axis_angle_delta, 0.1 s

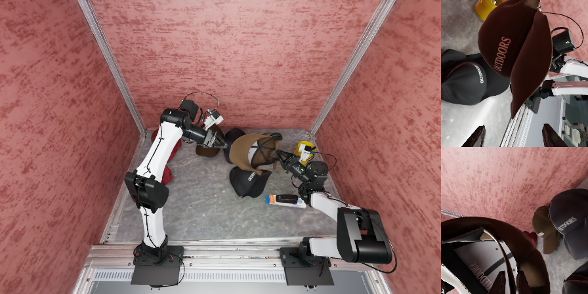R 381 -213 245, 80 60 1, 20 -25 -95, 8. L 343 51 338, -6 -86 -51, -61 -37 70, 50. Camera -117 60 890, 63 -1 -77, 1 -100 1

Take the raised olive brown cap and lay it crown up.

right gripper: 0.0
left position: -0.3 -0.2 -0.2; rotation: 0.03 -1.00 0.03 1.9
